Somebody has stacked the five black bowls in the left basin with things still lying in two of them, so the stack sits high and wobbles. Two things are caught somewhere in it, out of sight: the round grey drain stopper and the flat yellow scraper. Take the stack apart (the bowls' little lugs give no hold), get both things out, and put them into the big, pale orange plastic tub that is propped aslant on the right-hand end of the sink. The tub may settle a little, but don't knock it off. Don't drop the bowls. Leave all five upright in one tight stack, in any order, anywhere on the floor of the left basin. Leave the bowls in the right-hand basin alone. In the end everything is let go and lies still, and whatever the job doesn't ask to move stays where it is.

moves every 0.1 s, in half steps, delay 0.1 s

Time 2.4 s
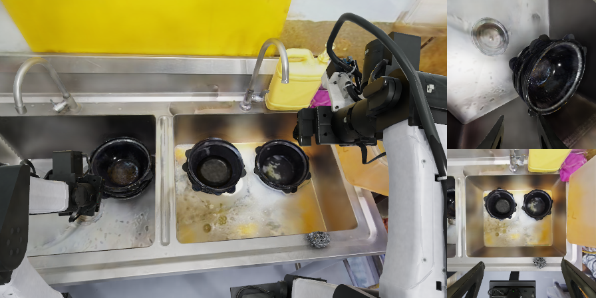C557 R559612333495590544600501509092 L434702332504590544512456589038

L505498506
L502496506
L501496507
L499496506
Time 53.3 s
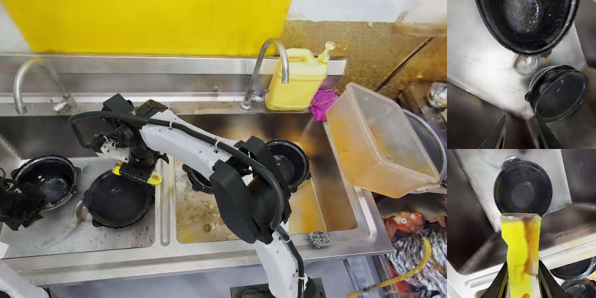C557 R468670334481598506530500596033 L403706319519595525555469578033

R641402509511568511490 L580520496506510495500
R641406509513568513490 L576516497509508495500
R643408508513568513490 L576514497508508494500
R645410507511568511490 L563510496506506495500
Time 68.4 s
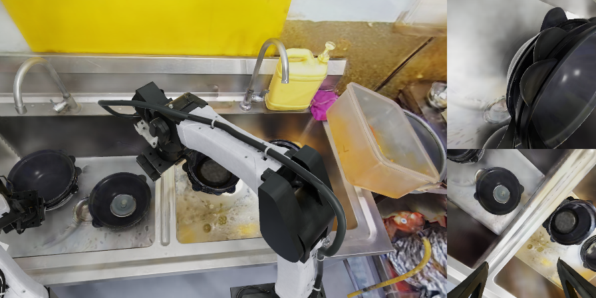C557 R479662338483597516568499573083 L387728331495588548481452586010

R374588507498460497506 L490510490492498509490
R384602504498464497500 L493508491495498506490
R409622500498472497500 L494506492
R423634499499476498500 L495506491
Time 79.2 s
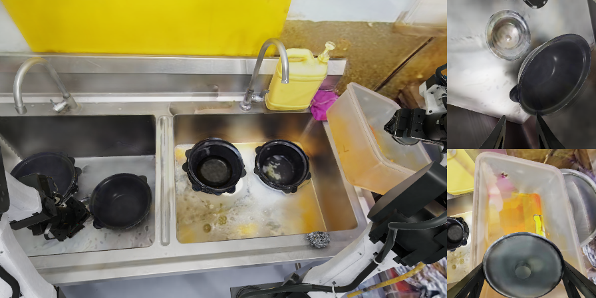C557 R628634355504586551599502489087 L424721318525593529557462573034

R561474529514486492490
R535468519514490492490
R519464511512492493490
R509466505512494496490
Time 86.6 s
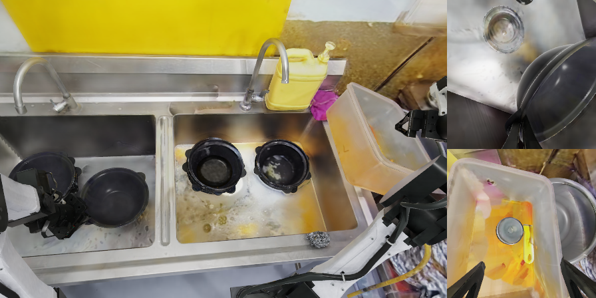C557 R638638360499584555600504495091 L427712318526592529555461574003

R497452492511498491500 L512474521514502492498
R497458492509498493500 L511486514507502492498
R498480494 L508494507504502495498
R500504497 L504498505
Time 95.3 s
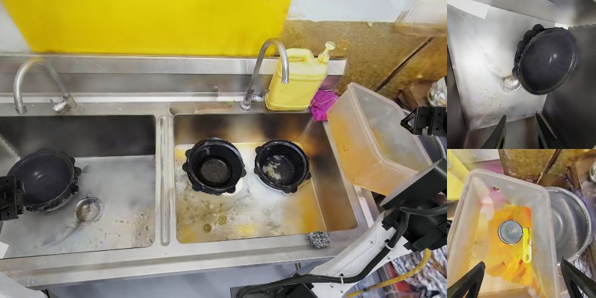C557 R638632359501581559600500497091 L390694321495595532478468592033

L499492488
L498490491
L498490491
L495490494
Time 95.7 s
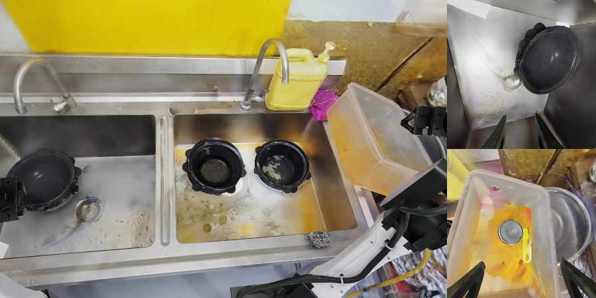C557 R638631359501581559600500497091 L391694320495595532480468593033

L494494495
L496498495
hold
hold
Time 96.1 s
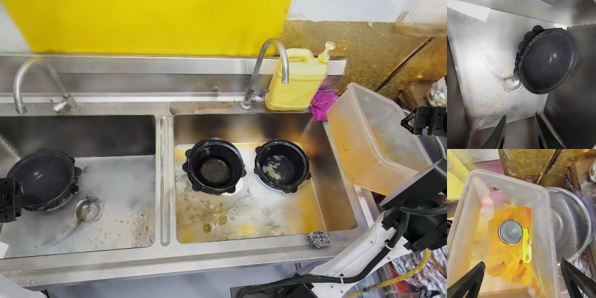C557 R638631359501581559600500497091 L390693319494594532480467592033

hold
hold
hold
hold
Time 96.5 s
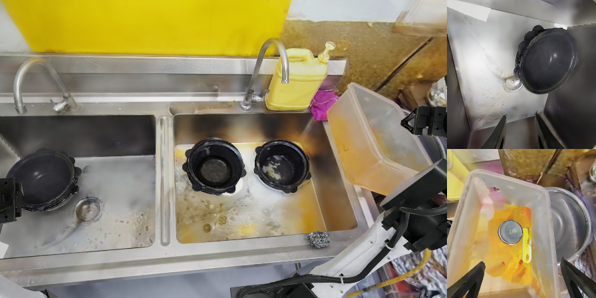C557 R638631359501581559600500497091 L390693319494594532480467592033

hold
hold
hold
hold
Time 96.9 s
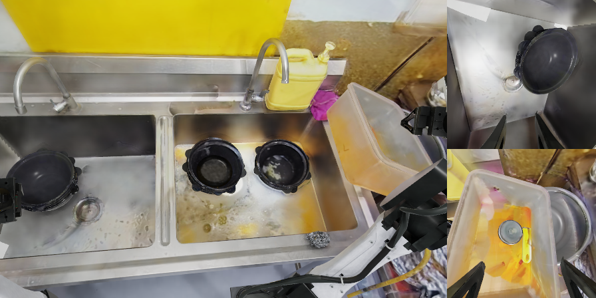C557 R638631359501581559600500497091 L390693319494594532480467592033

hold
hold
hold
hold
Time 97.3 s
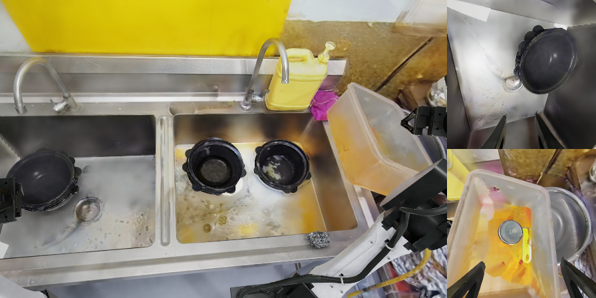C557 R638631359501581559600500497091 L390693319494594532480467592033

done
